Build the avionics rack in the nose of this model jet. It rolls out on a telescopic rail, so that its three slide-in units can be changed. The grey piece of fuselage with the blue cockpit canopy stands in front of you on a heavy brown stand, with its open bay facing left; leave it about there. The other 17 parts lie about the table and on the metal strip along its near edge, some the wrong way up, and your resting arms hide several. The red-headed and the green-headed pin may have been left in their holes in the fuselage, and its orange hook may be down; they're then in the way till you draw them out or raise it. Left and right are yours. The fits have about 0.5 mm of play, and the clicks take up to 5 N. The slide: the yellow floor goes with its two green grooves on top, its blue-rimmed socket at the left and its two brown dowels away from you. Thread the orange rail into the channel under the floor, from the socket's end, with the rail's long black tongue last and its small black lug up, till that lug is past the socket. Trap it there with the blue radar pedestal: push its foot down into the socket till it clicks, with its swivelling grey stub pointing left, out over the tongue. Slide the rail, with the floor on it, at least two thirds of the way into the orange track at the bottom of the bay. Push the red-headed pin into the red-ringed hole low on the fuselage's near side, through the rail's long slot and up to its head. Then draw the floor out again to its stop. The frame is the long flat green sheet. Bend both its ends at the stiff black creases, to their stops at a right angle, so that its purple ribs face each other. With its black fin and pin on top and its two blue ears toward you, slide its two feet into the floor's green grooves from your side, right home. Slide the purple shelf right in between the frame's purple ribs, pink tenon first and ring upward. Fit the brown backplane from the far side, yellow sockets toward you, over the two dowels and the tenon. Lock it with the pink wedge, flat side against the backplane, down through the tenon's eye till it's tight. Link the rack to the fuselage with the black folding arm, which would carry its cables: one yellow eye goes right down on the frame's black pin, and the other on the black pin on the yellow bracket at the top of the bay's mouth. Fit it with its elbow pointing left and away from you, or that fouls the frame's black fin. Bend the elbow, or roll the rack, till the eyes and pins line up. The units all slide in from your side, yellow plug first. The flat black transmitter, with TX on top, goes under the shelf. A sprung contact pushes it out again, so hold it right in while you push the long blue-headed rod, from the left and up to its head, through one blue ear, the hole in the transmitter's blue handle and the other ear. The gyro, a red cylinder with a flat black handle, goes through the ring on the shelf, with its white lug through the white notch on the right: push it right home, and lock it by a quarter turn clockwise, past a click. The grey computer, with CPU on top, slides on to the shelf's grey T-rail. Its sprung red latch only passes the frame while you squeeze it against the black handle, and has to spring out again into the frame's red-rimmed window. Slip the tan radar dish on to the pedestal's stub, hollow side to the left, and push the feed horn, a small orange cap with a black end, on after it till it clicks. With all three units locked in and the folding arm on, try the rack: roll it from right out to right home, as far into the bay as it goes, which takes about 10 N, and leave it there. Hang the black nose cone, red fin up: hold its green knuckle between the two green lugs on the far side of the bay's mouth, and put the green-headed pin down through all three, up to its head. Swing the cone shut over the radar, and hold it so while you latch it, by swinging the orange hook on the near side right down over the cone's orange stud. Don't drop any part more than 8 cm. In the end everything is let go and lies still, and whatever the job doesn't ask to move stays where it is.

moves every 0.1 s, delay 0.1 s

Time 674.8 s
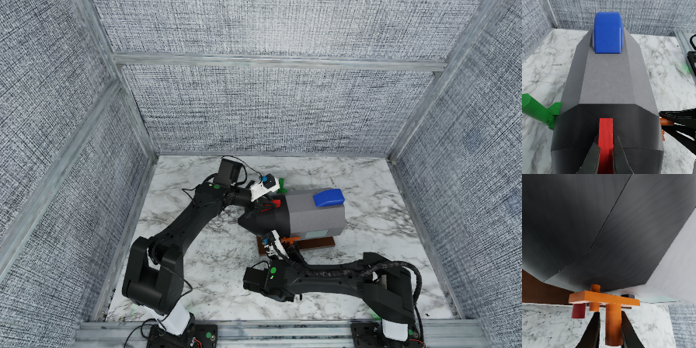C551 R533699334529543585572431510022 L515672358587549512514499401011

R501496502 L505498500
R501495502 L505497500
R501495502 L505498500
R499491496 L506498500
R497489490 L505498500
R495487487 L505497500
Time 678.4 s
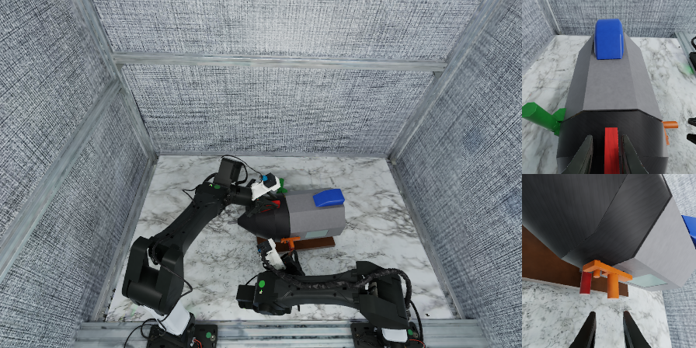C551 R530694326530542585571430510026 L516671359588547513513503401027

L488497496495499502500
L479488495496499502500
L472477495
L467470495
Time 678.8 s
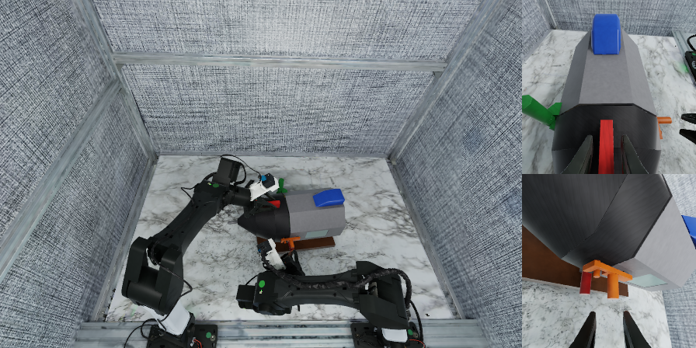C551 R530694326530542585571430510026 L512670358586549511513499401027

L477475493
L488485490
L495494491
L497497494
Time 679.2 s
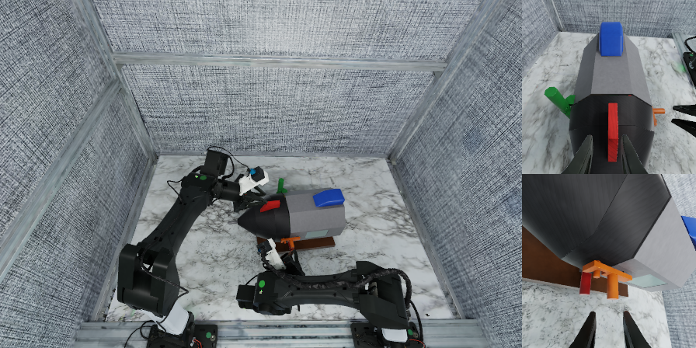C551 R530694326530542586571430509026 L507665358586549512514500401027

L498496495
L498495496
L498495498
L498495499
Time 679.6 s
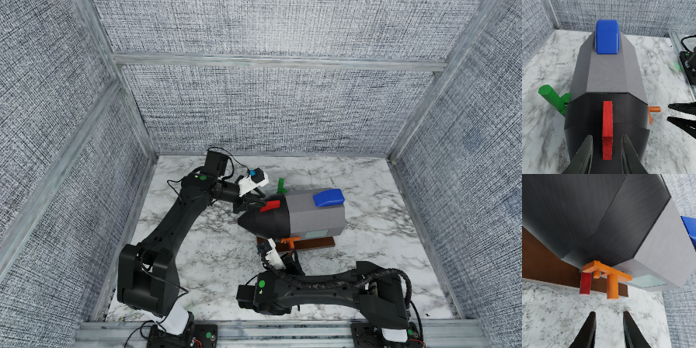C551 R530694326530542586571430509026 L506665356586549510513498401027

L499495500
L499497501
hold
hold
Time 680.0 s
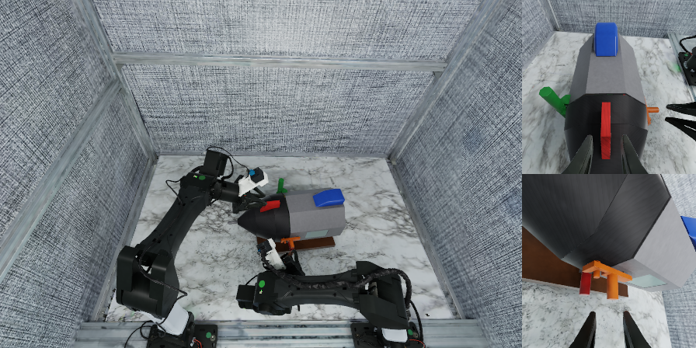C551 R530694326530542586571430509026 L506664356587549511513499401027

hold
hold
hold
hold
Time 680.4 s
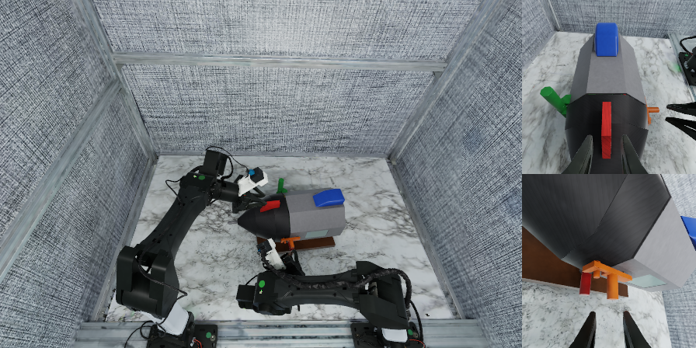C551 R530694326530542586571430509026 L506664356587549511513499401027

hold
hold
hold
hold
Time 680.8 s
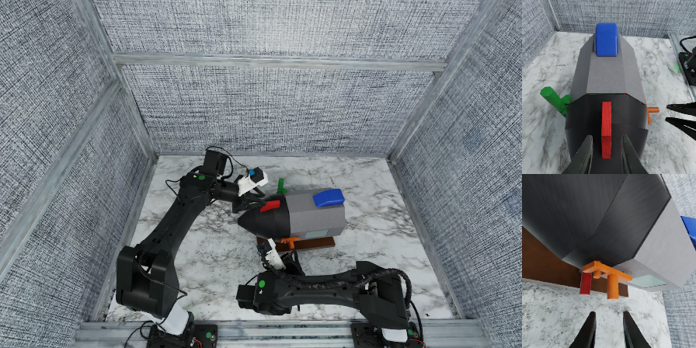C551 R530694326530542586571431509026 L506664356587549511513499401027

hold
hold
hold
hold
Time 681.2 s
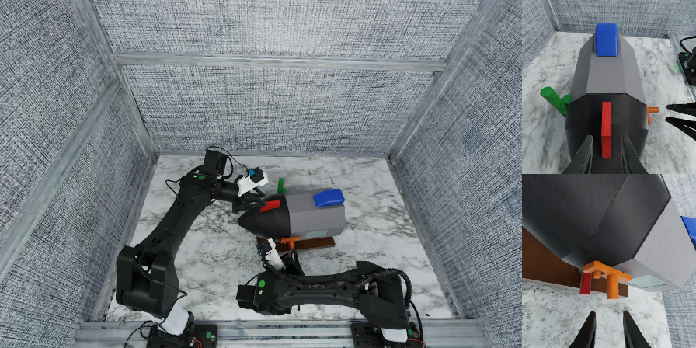C551 R530694326530542586571431509026 L506664356587549511513499401027

done
